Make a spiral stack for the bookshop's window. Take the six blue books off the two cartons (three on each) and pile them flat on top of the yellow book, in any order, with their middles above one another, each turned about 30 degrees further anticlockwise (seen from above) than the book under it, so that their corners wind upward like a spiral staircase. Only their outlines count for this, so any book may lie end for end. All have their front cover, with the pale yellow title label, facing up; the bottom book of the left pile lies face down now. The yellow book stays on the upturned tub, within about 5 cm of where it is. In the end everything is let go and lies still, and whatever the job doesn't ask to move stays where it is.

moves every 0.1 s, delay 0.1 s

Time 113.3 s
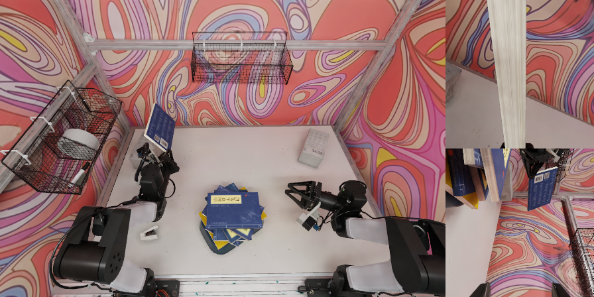C550 R557659336408504539496400501044 L449654374507510599590456499010

L517470480511515527491
L517469479512515526491
L517469479513515526491
L517471479514515526491
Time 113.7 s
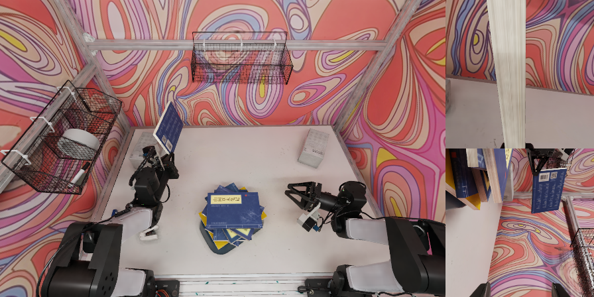C550 R557660335408504539496400502044 L453652369519511598596479484010

L517472478515515526491
L517473478515515525491
L518474478516515525491
L518474478517515525491
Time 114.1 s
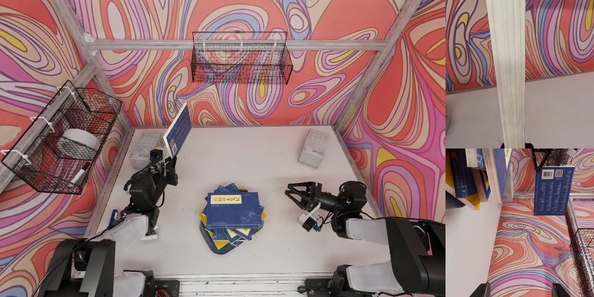C550 R557660335408504539496400501044 L457650363531511594595504469010

L518475477518516525491
L517476477518515524491
L517477477519515523491
L518478476520516523491
